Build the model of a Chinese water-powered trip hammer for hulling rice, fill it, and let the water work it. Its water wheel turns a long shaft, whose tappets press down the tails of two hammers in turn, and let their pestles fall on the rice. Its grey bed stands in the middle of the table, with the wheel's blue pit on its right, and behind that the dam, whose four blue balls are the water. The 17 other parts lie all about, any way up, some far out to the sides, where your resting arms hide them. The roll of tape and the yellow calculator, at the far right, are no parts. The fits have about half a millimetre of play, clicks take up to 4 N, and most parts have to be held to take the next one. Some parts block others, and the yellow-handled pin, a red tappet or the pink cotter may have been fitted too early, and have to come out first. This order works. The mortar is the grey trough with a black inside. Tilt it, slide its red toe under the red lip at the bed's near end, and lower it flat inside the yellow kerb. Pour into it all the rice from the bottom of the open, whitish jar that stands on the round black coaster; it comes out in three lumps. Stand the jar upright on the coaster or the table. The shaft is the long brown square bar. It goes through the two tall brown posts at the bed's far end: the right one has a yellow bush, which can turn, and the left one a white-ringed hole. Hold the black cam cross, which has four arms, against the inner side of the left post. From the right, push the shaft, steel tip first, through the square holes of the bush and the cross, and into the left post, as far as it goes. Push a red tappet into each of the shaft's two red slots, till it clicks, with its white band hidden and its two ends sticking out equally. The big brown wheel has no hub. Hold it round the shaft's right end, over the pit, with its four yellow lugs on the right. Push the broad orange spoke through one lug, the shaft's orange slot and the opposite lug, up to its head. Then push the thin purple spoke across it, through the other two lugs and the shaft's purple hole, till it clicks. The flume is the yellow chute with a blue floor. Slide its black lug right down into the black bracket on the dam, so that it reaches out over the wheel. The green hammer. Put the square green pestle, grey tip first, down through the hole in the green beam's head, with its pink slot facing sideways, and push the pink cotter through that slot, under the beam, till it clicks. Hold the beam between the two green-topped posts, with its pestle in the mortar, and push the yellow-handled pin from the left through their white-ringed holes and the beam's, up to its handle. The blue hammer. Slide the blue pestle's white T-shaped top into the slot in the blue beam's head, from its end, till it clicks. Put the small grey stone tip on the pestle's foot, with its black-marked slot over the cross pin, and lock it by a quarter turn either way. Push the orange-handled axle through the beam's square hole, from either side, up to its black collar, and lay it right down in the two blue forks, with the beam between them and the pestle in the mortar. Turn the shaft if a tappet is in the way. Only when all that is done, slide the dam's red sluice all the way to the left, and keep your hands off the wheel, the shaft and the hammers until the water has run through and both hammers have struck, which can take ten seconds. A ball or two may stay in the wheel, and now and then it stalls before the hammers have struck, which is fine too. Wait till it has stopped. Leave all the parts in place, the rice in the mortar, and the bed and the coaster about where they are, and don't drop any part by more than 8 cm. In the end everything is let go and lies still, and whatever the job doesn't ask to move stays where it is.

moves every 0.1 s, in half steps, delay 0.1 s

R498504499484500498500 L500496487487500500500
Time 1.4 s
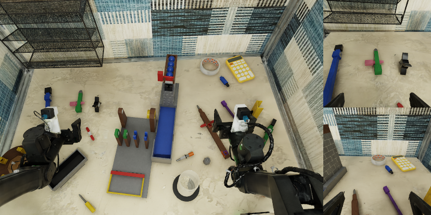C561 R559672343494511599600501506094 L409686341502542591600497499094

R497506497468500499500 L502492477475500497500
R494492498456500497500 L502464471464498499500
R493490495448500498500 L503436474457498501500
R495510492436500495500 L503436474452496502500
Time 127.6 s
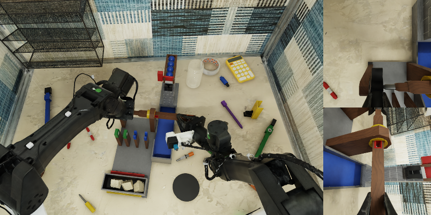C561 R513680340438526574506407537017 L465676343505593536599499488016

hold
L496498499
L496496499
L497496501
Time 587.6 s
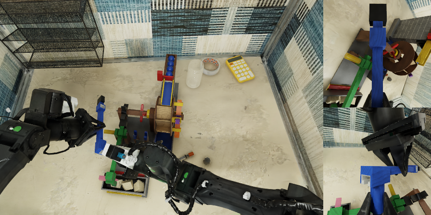C561 R461653301412525541536475590018 L453656320554575538566434536014

R508512518497508497490 L509500486492504497490
R508512518500508496490 L509500486494504498490
R510512519500508496490 L509500486495504496490
R510510519499508497490 L509500488495504496490
R508510518497508497490 L509500486495504496490
R508510518497508497490 L509500488495504496490
R508510518500508496490 L509500488495504496490
R508510518500508496490 L509500488495504496490
R508510518500508496490 L509500488495504496490
R504504506499504497490 L502500494496502499490
R500498496500500500490 L497500503500498500490
R500498496500500500524
R499498497500500500524
R499498497500500500519 L497500503
R498500493 L493498512
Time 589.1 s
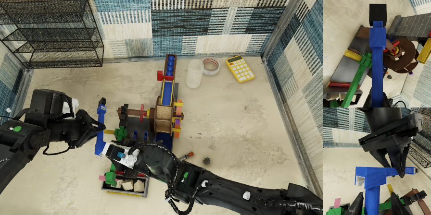C561 R461653302413525542537475590040 L453656318555576535566435537014

R499502491 L493498514506496502490
R499502491 L493498514506496502490
R516504487 L493498514506496502490
R532504482497498497500 L495498513506496502490
R559506473491504495500 L497498509
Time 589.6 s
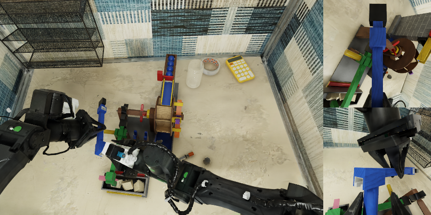C561 R462653302413525543537475589040 L453656318555575536566434537014

R585510467484510492500 L497500508
R584514469482512491500 L499500504
R584524476474522490500
R582536481466530489500
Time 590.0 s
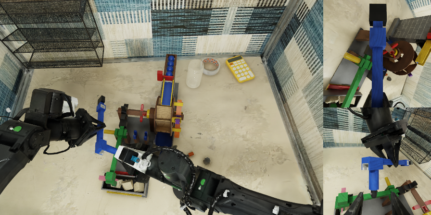C561 R471649298414525545540477589040 L453656320554575538566434536014

R587550483458538487500
R592554483454540487500
R596560482452542486500
R598564483451544484500
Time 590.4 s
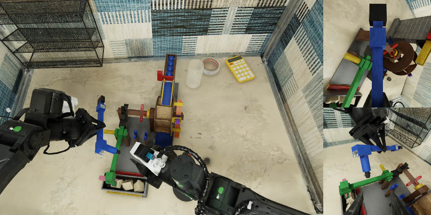C561 R483649297423533554555490583040 L453656320554575538566434536014

R599564481451544484504
R599560481451544484500
R598548483454546487500
R596536482455546490500
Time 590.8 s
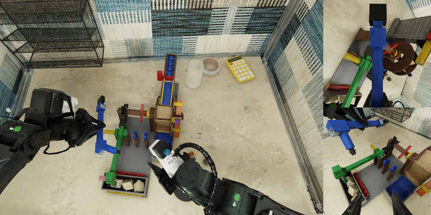C561 R495655295437550560570503571044 L453656320554575538566434536014

R596532482457546490500
R597534480455544490500
R594540482455544490500
R594546483453546489500
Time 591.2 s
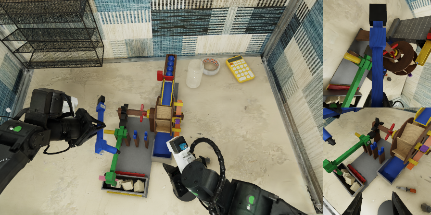C561 R506657293450563560583514554044 L453656320554575538566434536014

R586552487452544491500
R577554488454544492500
R562558493453540493500
R553562496453538493500
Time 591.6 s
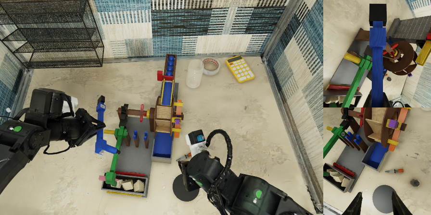C561 R518662295466575556593520530044 L453656320554575538566434536014

R549564501455538494500
R544562503455538494500
R542562503457538495500
R541560505457538495500
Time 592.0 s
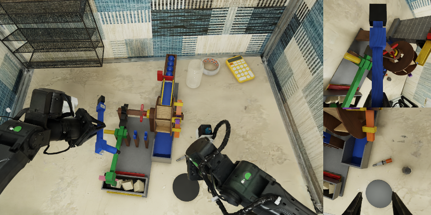C561 R525671299480587546598519505044 L453656320554575538566434536014

R542560503456538497500
R542558503456538497500
R540558500457538495500
R539556497459536495500
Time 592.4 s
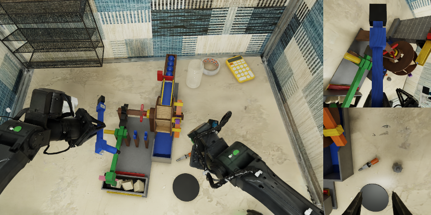C561 R531680304491595531597515481044 L453656320554575538566434536014

R529540490467526496500
R526534486469524497500
R525528486471522498500
R526530486472522496500
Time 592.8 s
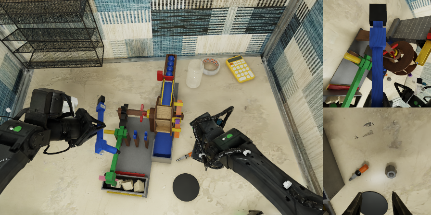C561 R535687307496598520593511465044 L453656320554575538566434536014

R526528482474520495500
R521522478476516495500
R518518479478514496500
R518516479478512496500
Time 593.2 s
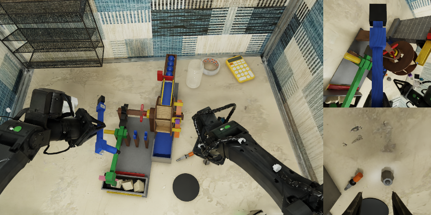C561 R537691309498599513590507456044 L453656320554575538566434536014

R519518477479510494500
R520518475479510494500
R520516473479510494500
R517510472482508496500
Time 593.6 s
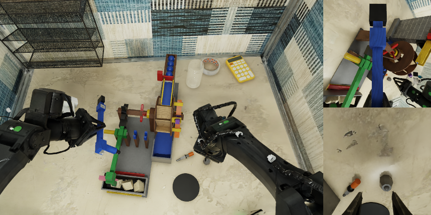C561 R539693311500600509588504452044 L453656320554575538566434537014

R513506471484506496500
R510504467486504497500
R509504469486504497500
R512504468486504497500
R511504470486502497500
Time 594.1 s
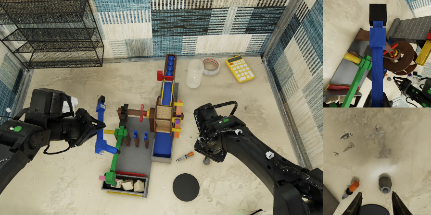C561 R539694311500600507587503450044 L453656320554575538566434537014

R510504472486502497500
R508502477488502498500
R506502485492502497500
R503502491
